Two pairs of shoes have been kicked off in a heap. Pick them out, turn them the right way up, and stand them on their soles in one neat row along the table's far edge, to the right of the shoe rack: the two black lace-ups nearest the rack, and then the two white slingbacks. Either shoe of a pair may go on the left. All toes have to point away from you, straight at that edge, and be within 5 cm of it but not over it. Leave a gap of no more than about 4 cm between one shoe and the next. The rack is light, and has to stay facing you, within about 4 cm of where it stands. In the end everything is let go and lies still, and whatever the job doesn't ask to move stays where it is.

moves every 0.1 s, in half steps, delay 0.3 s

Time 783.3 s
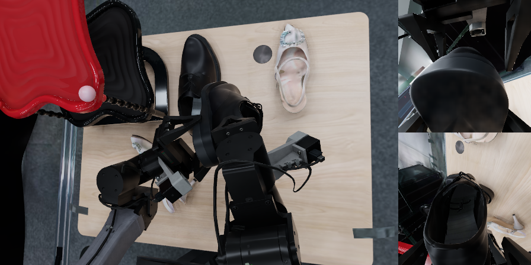C569 R465646262465576555508561421091 L453650266593492537531572438082

R493498518510500501500
R495496516510500501500
R495492512508500501500
R499490510508502501500
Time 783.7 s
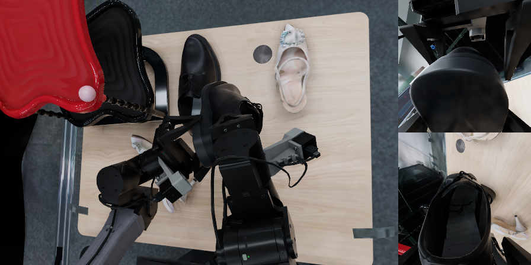C569 R463648263465576555508561421091 L453650266593492537531572438082

R499488510508502501500
R501488510508502501500
R501488510508502501500
R501488510508502501500
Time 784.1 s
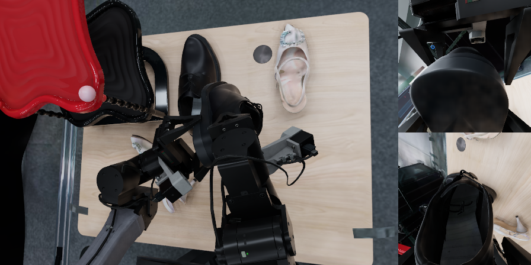C569 R463648264464575556509562422091 L453650266593492537531572438082

R501488508506502500500
R504490504
R504492502
R502492502
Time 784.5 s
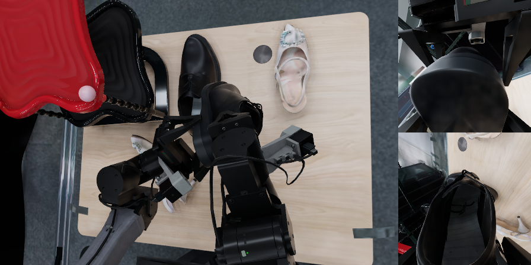C569 R462648265464574557508563423091 L453650266593492537531572438082

R502494500
R502494500
R502494500
R500494500
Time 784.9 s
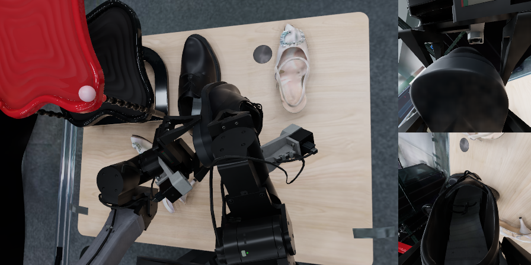C569 R463648265465574557508564423091 L453650266593492537531572438082

R500494500
R500494500
R500494500
R500494500
R500494500
R500494500
R500494500502500500460
R500494500502500500460
R500498496500500500460
R500498498500500500460
R500498498500500500460
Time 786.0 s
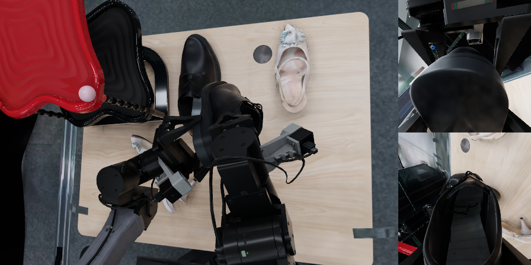C569 R463647265465573558507564424077 L453650266593492536531572438082

hold
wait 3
L505504490494508500514
L510508479490516499511
L480506466484514499509
